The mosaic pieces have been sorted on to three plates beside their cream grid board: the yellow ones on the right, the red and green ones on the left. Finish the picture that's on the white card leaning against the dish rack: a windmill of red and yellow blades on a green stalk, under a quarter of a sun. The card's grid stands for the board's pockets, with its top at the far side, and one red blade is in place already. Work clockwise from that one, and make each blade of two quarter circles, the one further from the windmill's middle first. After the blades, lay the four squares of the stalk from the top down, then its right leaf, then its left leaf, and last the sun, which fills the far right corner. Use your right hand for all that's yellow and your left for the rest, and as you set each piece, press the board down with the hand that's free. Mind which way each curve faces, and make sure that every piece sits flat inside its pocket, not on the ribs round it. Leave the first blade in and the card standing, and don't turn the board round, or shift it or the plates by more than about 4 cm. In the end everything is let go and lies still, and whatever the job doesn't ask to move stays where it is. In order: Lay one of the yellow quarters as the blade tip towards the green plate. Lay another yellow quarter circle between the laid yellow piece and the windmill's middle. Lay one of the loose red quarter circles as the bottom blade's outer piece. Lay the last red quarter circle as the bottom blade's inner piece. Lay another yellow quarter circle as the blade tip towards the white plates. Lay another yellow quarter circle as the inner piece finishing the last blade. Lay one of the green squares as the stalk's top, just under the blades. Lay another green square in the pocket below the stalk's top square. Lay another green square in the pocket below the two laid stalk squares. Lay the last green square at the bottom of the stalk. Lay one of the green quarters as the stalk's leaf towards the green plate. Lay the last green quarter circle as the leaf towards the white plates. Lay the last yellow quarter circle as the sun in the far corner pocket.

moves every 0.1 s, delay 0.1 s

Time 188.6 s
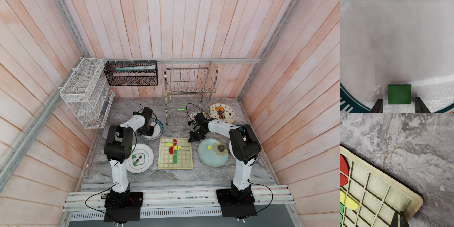C552 R535721361455589497583543534002 L462723373501599512599501485035

R516523491496501489500 L500504499
R516523491496501489500 L500503499
R516523491496501489500 L500503499
R516523491496501489500 L500503499
R516523491495501489500 L500503499
R517523491495501489500 L500503499
R516523491496501489500 L500503499
R515523491496501489500 L500503499
R515523491496501489500 L500502499
R516523491496501489500 L500502499
R516523492496501489500 L500503499499499500479
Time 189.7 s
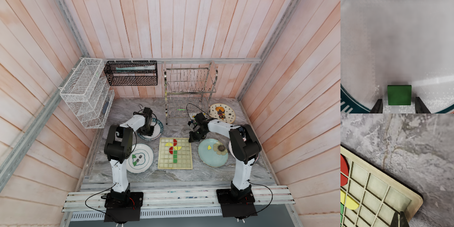C552 R535721361455589497583543534002 L462723373501599512599501485035

R516523491496501489500 L500502499499499500479
R516523491496501489500 L499502499499499500488
R516523491496501489500 L499502499499499500491
R517523491496501489500 L499502499499499500491
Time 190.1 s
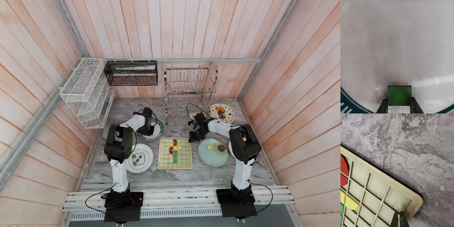C552 R535721361455589497583543534002 L462723374502599513599500485024

R517523491496501489500 L499502498499499500491
R516523491495501489500 L499493498
R516523490495501489500 L500484498
R516523491496501489500 L503470495
R515523491496501489500 L506457493499499499490
R515523491496501489500 L519449482498498498490
R516523491496501489500 L530444470497497497490
